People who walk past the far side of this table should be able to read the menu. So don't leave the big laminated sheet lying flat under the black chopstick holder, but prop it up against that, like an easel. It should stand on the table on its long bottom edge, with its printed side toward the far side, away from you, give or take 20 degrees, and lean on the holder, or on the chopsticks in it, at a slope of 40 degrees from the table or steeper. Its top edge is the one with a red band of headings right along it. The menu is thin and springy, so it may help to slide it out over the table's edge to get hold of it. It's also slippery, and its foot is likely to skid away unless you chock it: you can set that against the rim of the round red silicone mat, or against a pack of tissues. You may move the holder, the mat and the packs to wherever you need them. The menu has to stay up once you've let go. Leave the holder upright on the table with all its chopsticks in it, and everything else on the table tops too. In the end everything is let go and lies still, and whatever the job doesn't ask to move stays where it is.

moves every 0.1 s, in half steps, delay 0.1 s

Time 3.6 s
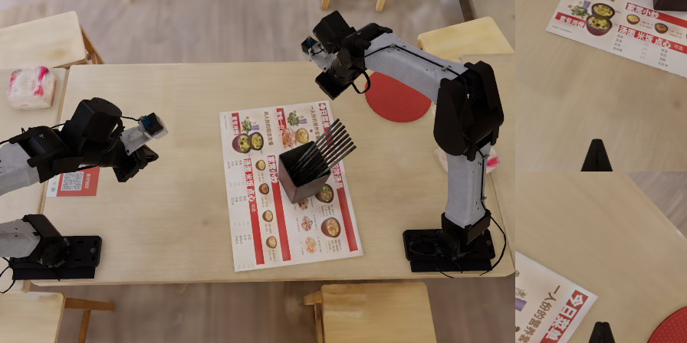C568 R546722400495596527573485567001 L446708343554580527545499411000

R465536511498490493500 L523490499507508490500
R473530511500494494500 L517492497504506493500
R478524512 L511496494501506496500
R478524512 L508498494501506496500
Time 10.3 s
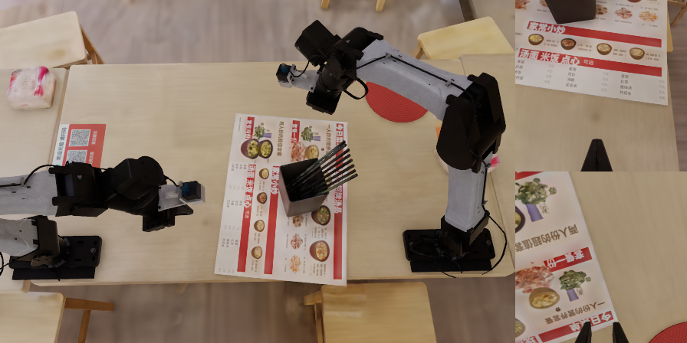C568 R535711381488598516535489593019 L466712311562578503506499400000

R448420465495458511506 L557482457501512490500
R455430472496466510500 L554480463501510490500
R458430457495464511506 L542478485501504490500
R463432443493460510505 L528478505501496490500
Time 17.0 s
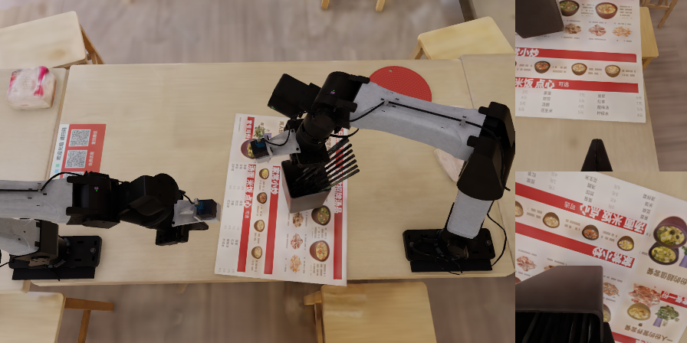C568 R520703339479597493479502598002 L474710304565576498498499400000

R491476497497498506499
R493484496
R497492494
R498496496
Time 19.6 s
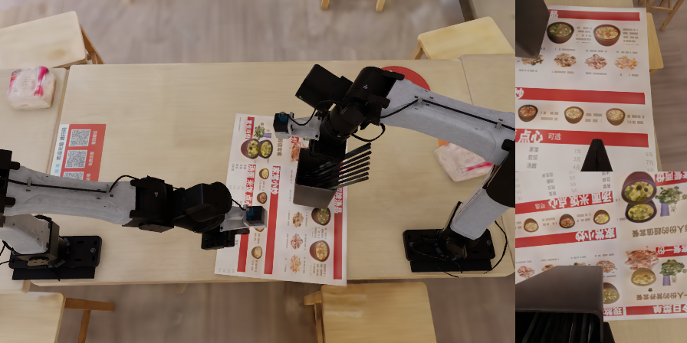C568 R531701343476597500520505598002 L498716302564577498497500400000

R540496527506544500499 L584506483498502493500
R537498524506542500499 L580506482498502493500
R539498526506542500499 L583508482500502494500
R540498527506544500499 L581512481
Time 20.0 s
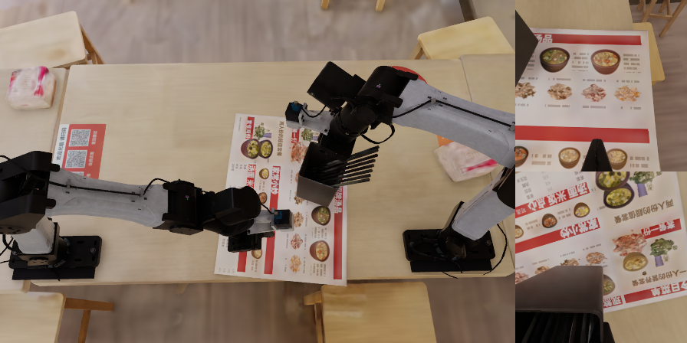C568 R536700346476597504538505592002 L511717301565576497496500400000

R539498526506542500499 L577512482
R540498527506542500499 L574518479
R540498524506544500499 L573522481497502500500
R537498524506542500499 L567522481
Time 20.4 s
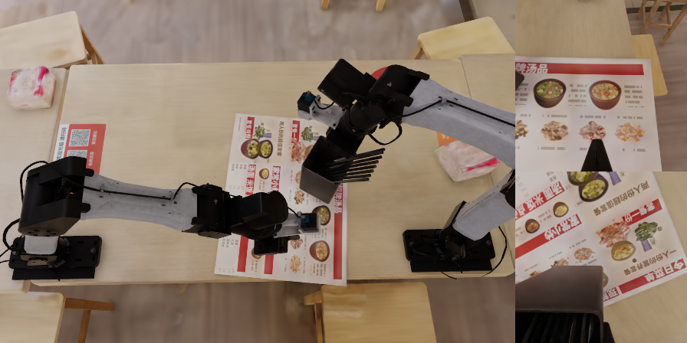C568 R541700348478597508554505584002 L525718300568573497496501400000

R540498524507542498499 L569526480
R542498526507544498499 L570528478
R540498524507542498499 L566526477
R543498527507544498499 L564532475
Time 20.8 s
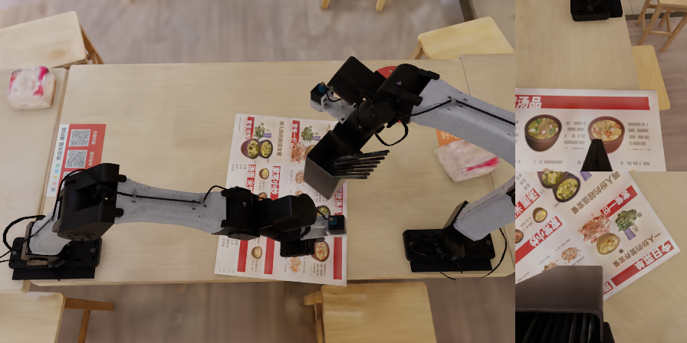C568 R546700351480597512568505573002 L538720299569572497495500400000

R548498528506548500499 L563538477499502507500
R543500524504542498499 L549536480500502506500
R547500526506544497499 L539548482499502510500
R550500525506548497499 L532556484499502513500
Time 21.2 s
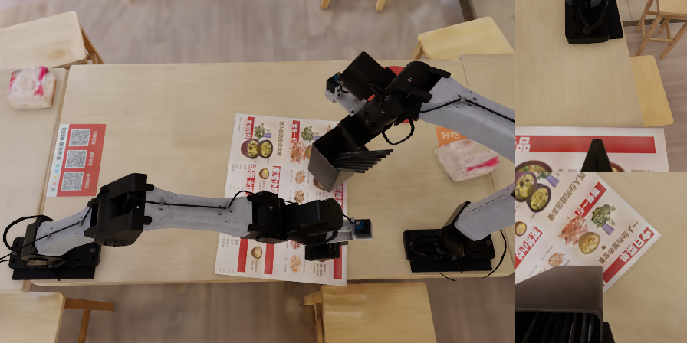C568 R551700354482597516581505558002 L550722298570571496495500400000

R557500527506554497499 L539560485500502511500
R560500527506556497499 L531566485499502513500
R547498520507544496499 L512560484500502514500
R546500518507542496499 L498552484499502513500
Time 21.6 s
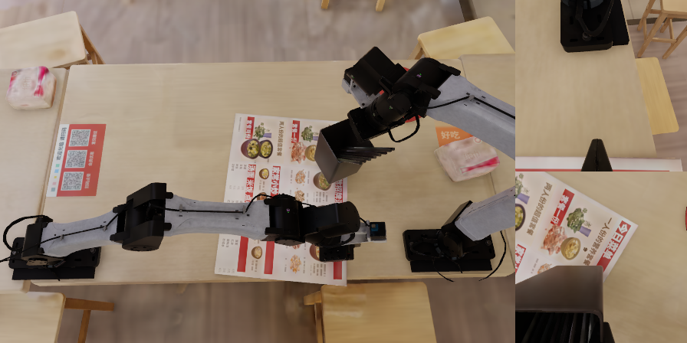C568 R557700357486597519592506539002 L558727298569572496495500400000

R544500517506540497499 L490544485500502511500
R547500520504540496499 L492534485499502507500
R539500517505532494499 L495530485
R534500513505526494499 L495532485
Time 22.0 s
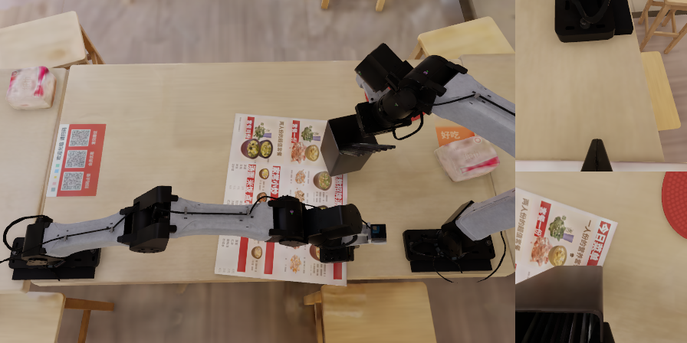C568 R562700359490597521598506521002 L558730298567574496495500400000

R530500512507524496499 L495534485
R533498515507526496499 L495538485
R536498515507526496499 L495540485
R536498515507526496499 L495542485
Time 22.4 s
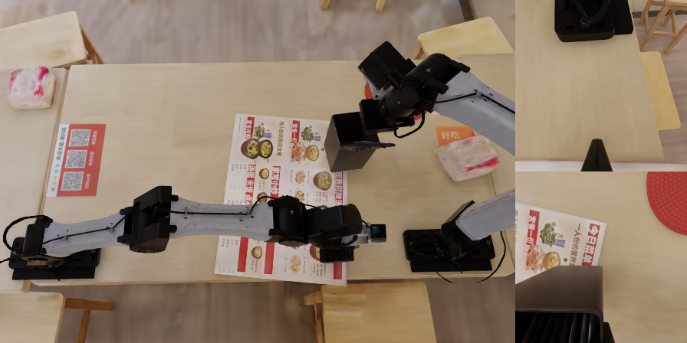C568 R564700360492597521599506513002 L558731298567575496495500400000

R533498512507524496499 L497542486
R527500509507518493499 L497538486
R521500506507512493499 L497538486
R520500505507510493499 L497536486
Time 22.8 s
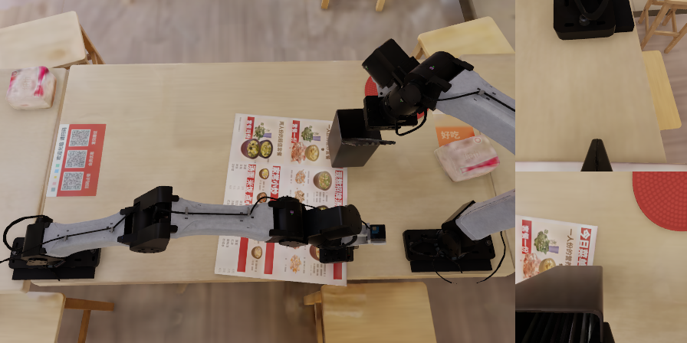C568 R566700361493597522600506506002 L557731298566575496495500400000

R519500507507508496499 L497536486
R519500507507506496499 L497534486
R514500505507504496499 L495524487
R510498507506504497499 L498508493
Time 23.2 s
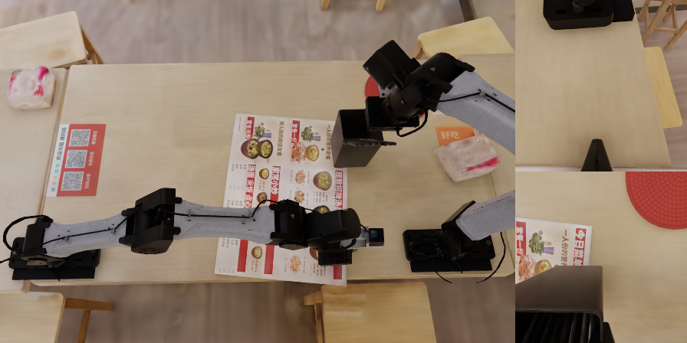C568 R568700361495597523600504503002 L557735297566575496494500400000

R504498507 L497506497
R500500506 L494506500
L494506500
L494506500
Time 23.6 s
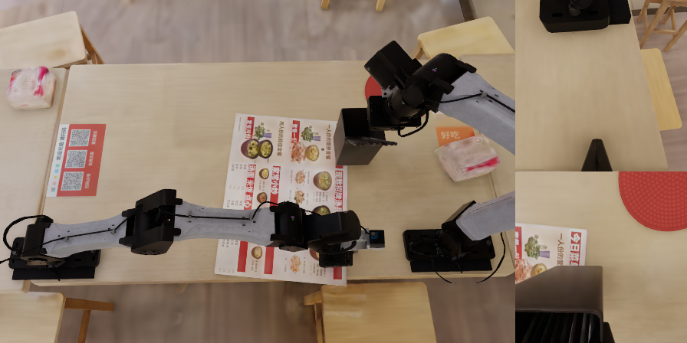C568 R569700362497597525600503502002 L558735296566575496494500400000

L494506500
L494506500
L494506500
L494506500
L494506500
L494506500
L494508500
L494510500
L494512500
L494516500
L494516500
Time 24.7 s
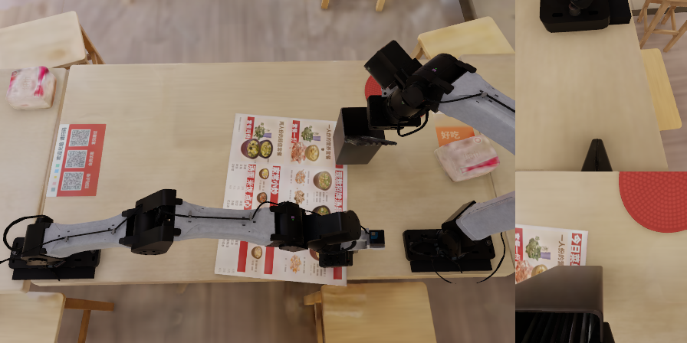C568 R569700362497597525600503502002 L558735296567575496494500400000

L494516500
L493516502
L493516502
L492516500
L492516500
